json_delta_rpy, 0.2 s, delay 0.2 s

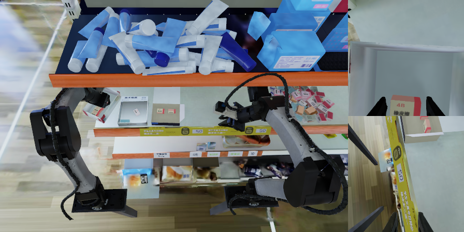R 267 -189 109, 19 60 -78, 98 -20 9, 27. L 432 336 22, 37 -12 -92, -36 -93 -2, 49. Camera -111 25 824, 49 -3 -87, -3 -100 1

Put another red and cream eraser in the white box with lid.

{"left": {"grip": 0.12}}
